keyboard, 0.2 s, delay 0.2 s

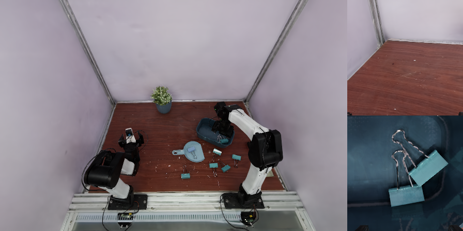R 293 767 477, 12 99 7, 85 -6 -53, 64. L -283 755 473, -33 12 94, 94 9 32, 87. Camera 874, -1 77 64, 100 1 0

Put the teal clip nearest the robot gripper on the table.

R> d1 w6 k3 j1
